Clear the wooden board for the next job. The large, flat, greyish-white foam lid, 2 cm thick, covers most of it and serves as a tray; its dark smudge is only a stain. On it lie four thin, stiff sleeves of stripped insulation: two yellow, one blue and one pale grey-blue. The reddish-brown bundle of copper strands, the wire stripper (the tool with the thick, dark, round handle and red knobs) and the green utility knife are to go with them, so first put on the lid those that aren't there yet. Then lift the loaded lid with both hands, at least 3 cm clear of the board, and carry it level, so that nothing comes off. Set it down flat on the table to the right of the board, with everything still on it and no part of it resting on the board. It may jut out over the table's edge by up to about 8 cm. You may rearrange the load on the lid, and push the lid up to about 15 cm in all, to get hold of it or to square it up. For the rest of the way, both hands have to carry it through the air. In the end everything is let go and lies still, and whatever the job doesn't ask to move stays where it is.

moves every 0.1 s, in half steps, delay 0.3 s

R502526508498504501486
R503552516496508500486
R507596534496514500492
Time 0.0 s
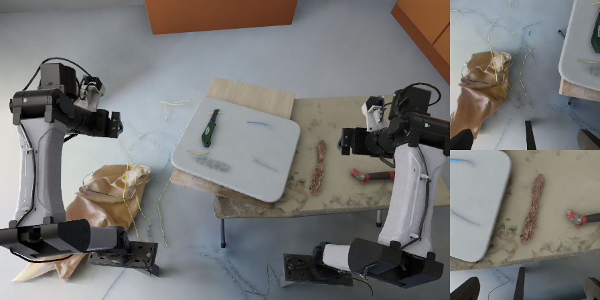C559 R593653344503589545600501492092 L418652359507589545599497490092

R510616550499520498500
R514630564501526497500
R519630575505528496500
R523630582506530495500
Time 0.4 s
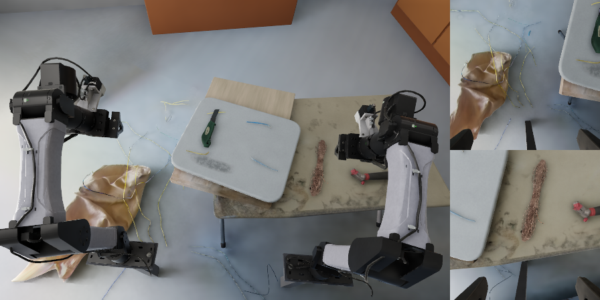C559 R592670345502594535599503488078 L418652359507589545599497490092

R522634585506530493500
R519602575508526494500
R517572565510522493500
R516530548515516493500
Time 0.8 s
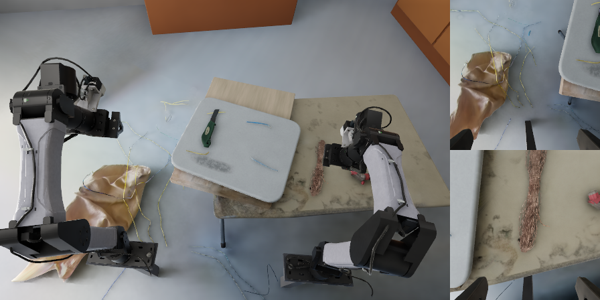C559 R594695351505596528597502477078 L418652359507589545599497490092

R512506534513512494500
R507498521509508496500
R504498514505506496500
R502500510
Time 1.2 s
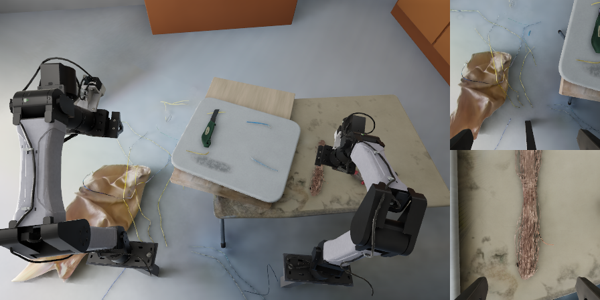C559 R595704358509595530595501470078 L418652359507589545599497490092

R501500506
R501502506
hold
hold
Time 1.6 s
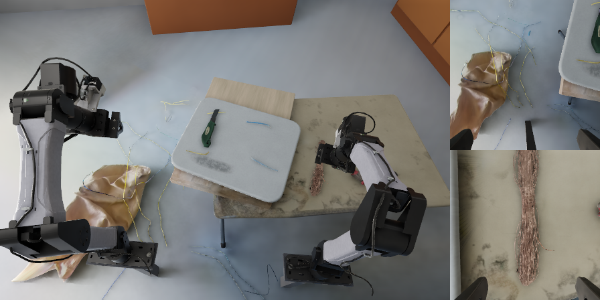C559 R596704359510594531595500468078 L418652359507589545599497490092

hold
hold
hold
R503522512
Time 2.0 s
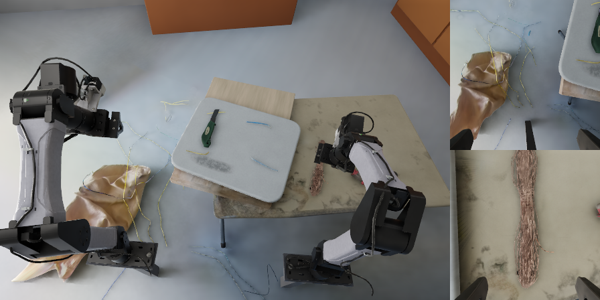C559 R596704359512594531594499467078 L418652359507589545599497490092

R506548523
R511592539
R516622550
R517622551
R521604554508498498500
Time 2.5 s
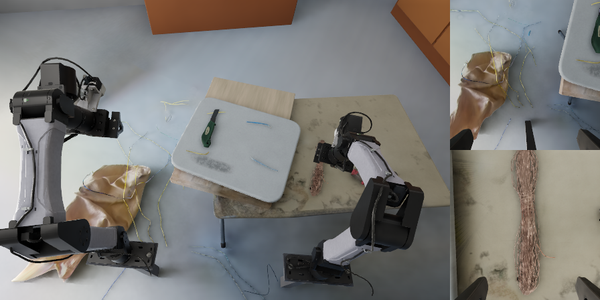C559 R596710362511595530594499467078 L418652359507589545599497490092

R517564547513498499500
R516540539513498499500
R511516524510496498500
R508508512506496499500
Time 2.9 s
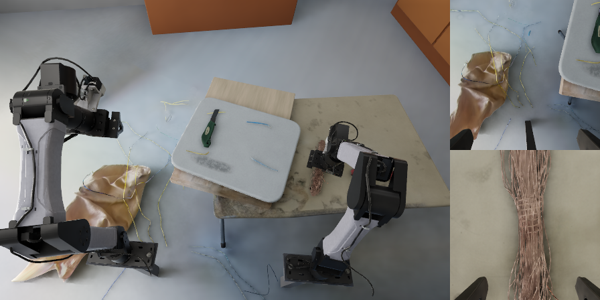C559 R598730368511596527594499466078 L418652359507589545599497490092

R506504504
R504506498
R502508495
R503508492
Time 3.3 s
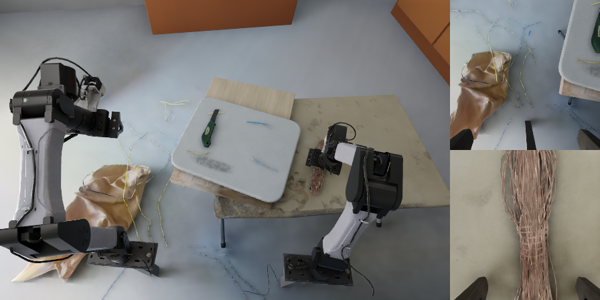C559 R599732372512594532594500466078 L418652359507589545599497490092

R501508493
R501506493
R500504496
hold
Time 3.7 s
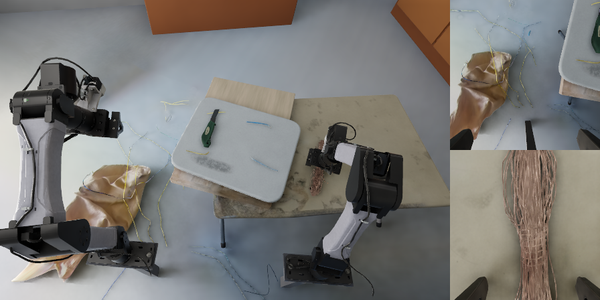C559 R599732372512594532595499467078 L418652359507589545599497490092

hold
hold
hold
hold
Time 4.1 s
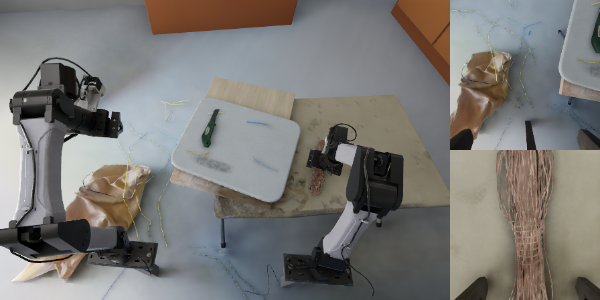C559 R599733371512594532595499468078 L418652359507589545599497490092

hold
hold
R501498502500502500460
R501498502500502500460
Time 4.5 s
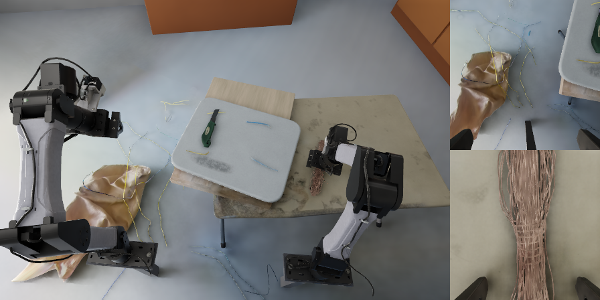C559 R599733371511594532595499468078 L418652359507589545599497490092

R501498502500502500460
R501500502500502500461
R501498502500502500465
R501498502500500500465
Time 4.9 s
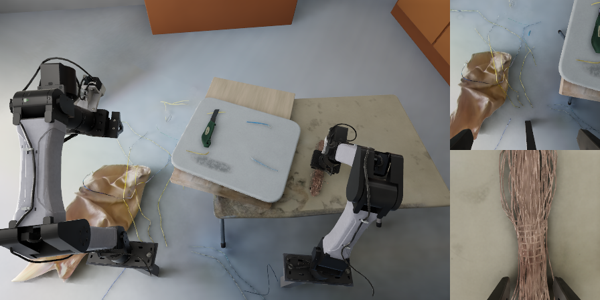C559 R599733371511594532595500468036 L418652359507589545599497490092

R501500502500500500465
R500474500
R500448500
R502398499
R501348502
R485310500505492497490
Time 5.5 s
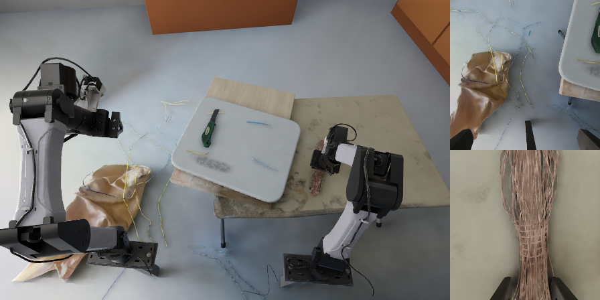C559 R599733371511594532595500468036 L418652359507589545599497490092

R469290504510482498490
R414344487508456498490
R363406467502430499490
R323458452496410500490
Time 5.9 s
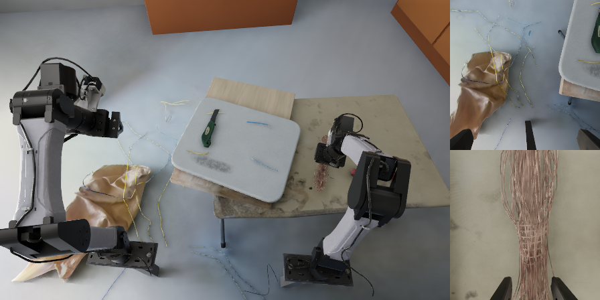C559 R599714372510595531595500469036 L418652359507589545599497490092

R314480447496404500490
R323480452500404500490
R328472458505404502490
R331464464510404502490
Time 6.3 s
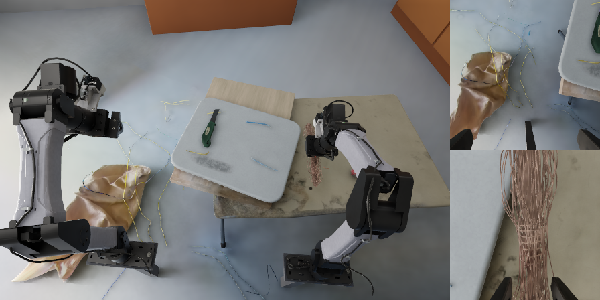C559 R576706369499595531600499506036 L418652359507589545599497490092

R331464464511402504490
R329466465509402505490
R329468469507402506490
R335484477505408506490
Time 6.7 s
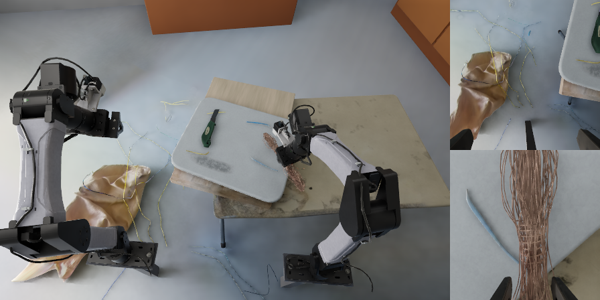C559 R549707363485596525585500552036 L418652359507589545599497490092

R346502477505414506490
R396530480503438505490
R438548489503460507490
R467544504507480510490
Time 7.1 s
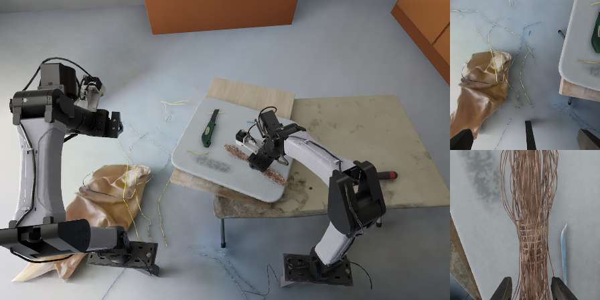C559 R524708359474595516553500585036 L418652359507589545599497490092

R478542510509488509490
R480528509509492509490
R478516510510492511490
R482506508509494509490
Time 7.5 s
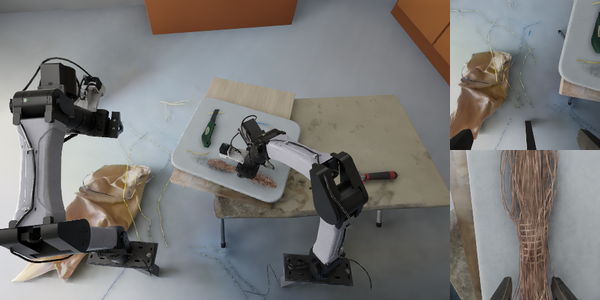C559 R519719356474596510540502592036 L418652359507589545599497490092

R486502504505494506490
R487500501503494505490
R489498501502494504490
R490498498502494504490
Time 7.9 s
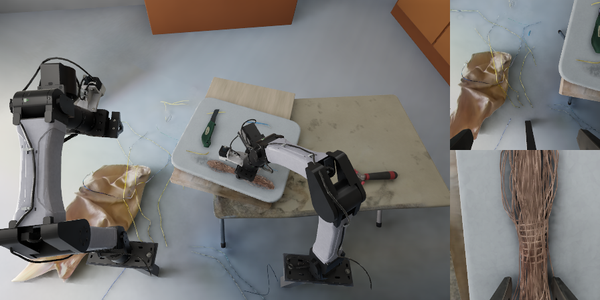C559 R517721357471595512539500592036 L418652359507589545599497490092

R490498498502494504490
R492498497500496504490
R493498499
R495498498
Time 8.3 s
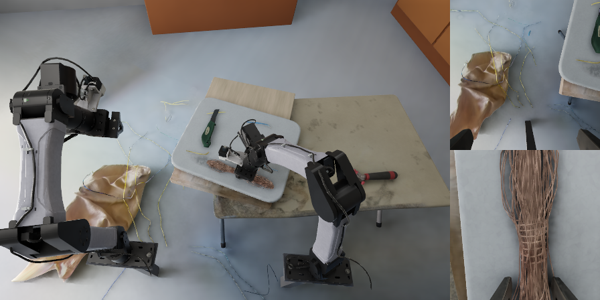C559 R517721358471595513539499592036 L418652359507589545599497490092

R495496498
R495496498
R497498499
hold
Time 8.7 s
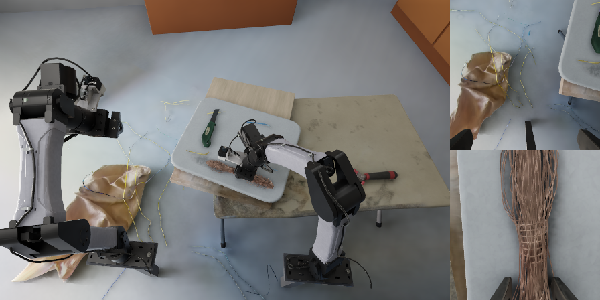C559 R517721357470595512537500593036 L418652359507589545599497490092

hold
hold
hold
R498498501500500500518
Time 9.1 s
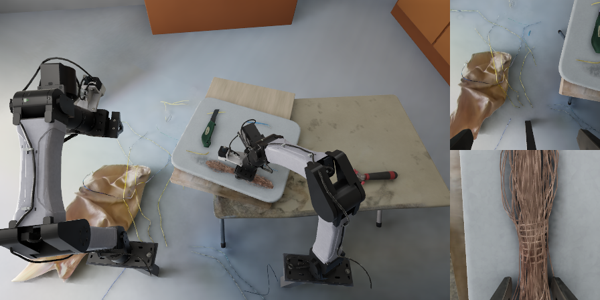C559 R516721357469594512537500593036 L418652359507589545599497490092

R498498501500500500518
R498498501500500500516
R504500500
R507500501
R507502501
R507502501
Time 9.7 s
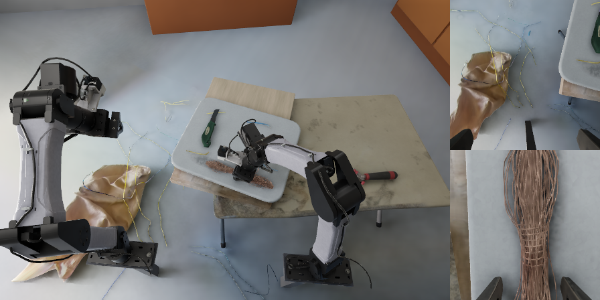C559 R515721357467594512537501593052 L418652359507589545599497490092

R506500499
R506500499
R507500501
R507500501
R504500500
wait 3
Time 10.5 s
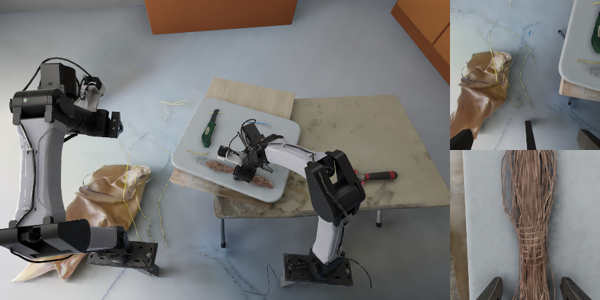C559 R516721358468594512537500593052 L418652359507589545599497490092

hold
R500472500
R498446501
R519404502503514501500
R540372501504528503500
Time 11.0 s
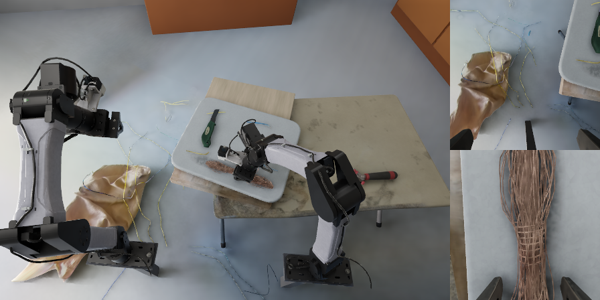C559 R516721357469594512537500593052 L418652359507589545599497490092

R589390496506558504500
R628420500508582503500
R659468495504600500500
R665502489499608498500
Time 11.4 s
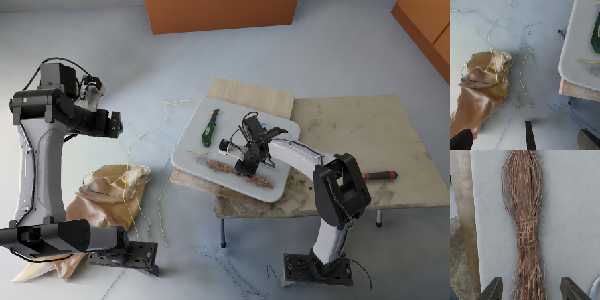C559 R519706359469594517545499589052 L418652359507589545599497490092

R659510492502610499500
R656502503509612500500
R655494510516612501500
R655490516520612500500
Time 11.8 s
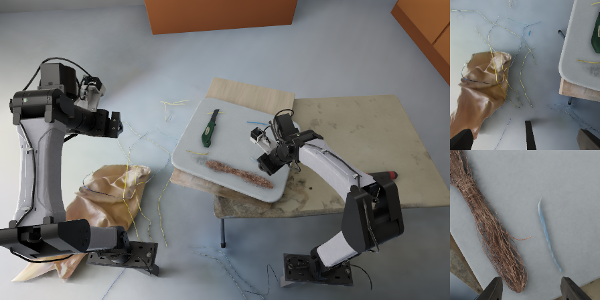C559 R545703356484594529583497555052 L418652359507589545599497490092

R657492515520612500500
R658492513519612498500
R659492510521612497500
R658494508520612495500
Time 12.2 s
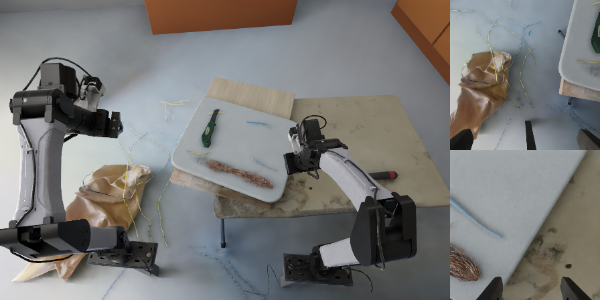C559 R570704356504594534600495503052 L418652359507589545599497490092

R659496510520610495500
R662496513517612494500
R663492519519612493500
R664488516518612492500
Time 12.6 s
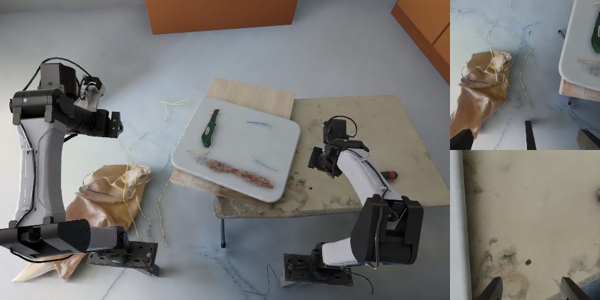C559 R594704355525592529586494449052 L418652359507589545599497490092

R655492505514608491500
R647498493510604493500
R617502485506586495500
R590504480502570495500
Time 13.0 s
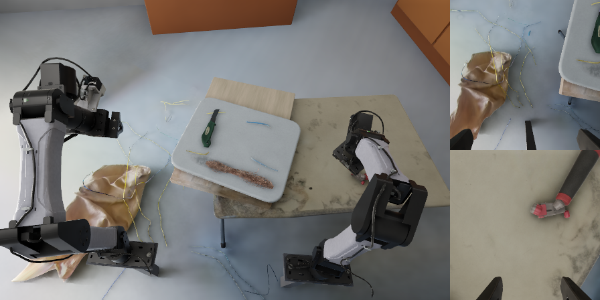C559 R620703359540590518545498411052 L418652359507589545599497490092

R551502481500544496500
R524502485498526496500
R510504484496516497500
R508502488496510495500
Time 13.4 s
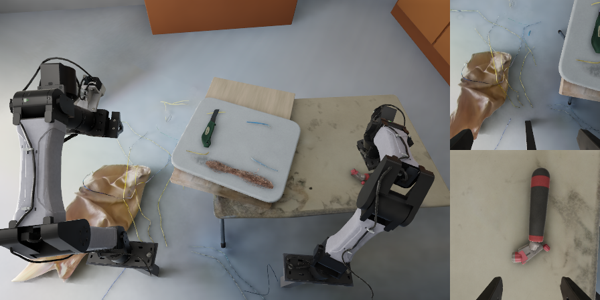C559 R636703359545589506510501401052 L418652359507589545599497490092

R508502489496508495500
R509502491496506495500
R508504494496506497500
R506502495
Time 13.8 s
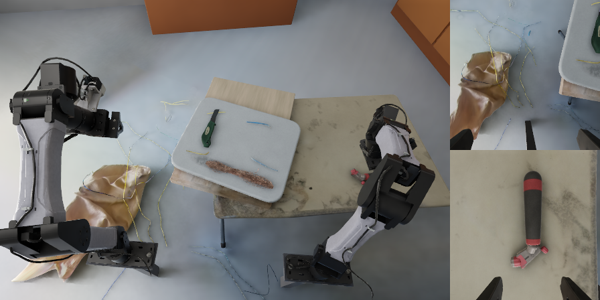C559 R636703358545589504506501400052 L418652359507589545599497490092

R505502496
R503500496
hold
hold
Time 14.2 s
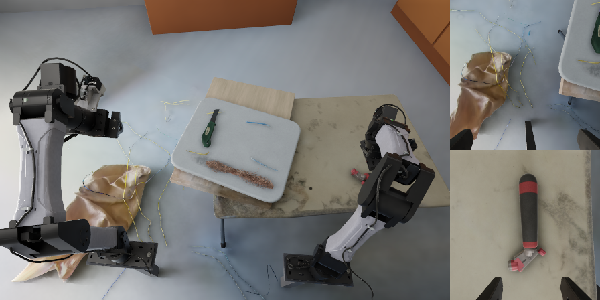C559 R636703358546589501503500400052 L418652359507589545599497490092

hold
hold
R510526502500498500518
R519552502500500500518
R537600503500498500509
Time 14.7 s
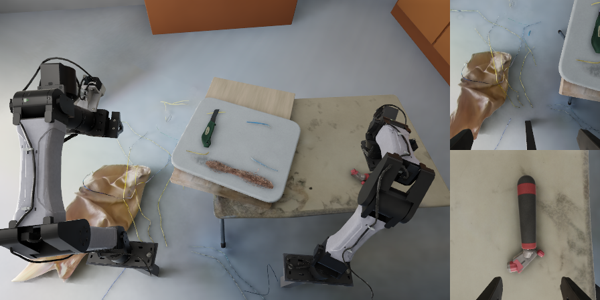C559 R637703357547588501503500400052 L418652359507589545599497490092

R549638506
R553640510
R554618521505494497500
R543576531511492495500
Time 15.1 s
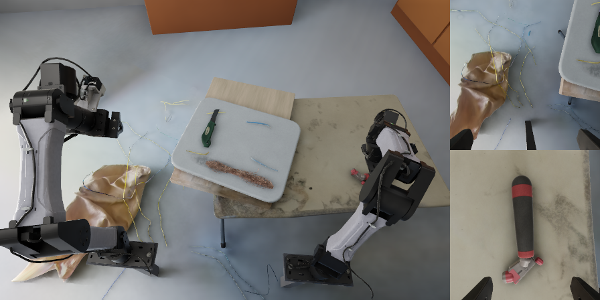C559 R641714355545589497500496400069 L418652359507589545599497490092

R530548532513490494500
R515526528512490497500
R506516522510490498500
R498514514507492501500
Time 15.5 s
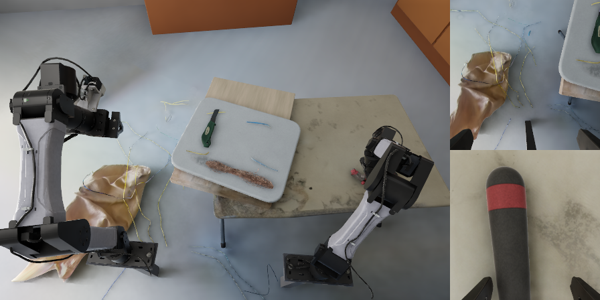C559 R648730355546589495499495400069 L418652359507589545599497490092

R494516511505492502500
R493518508504492503500
R493518508504492503500
R492516506502494504500
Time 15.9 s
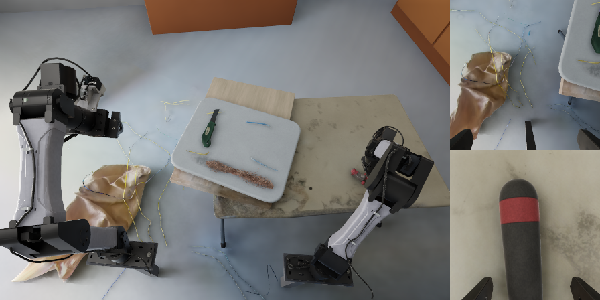C559 R650730357548588497500497400069 L418652359507589545599497490092

R494510505
R497506504
hold
hold
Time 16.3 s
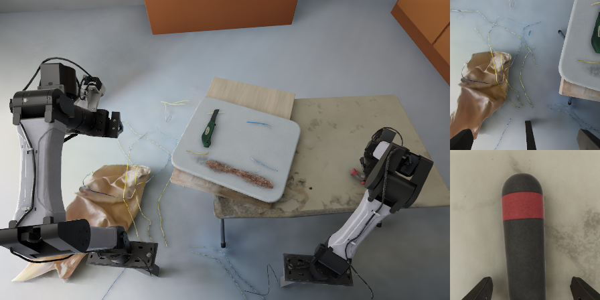C559 R649732357547588499502498400069 L418652359507589545599497490092

hold
hold
R499500498500500500460
R499500498500500500460
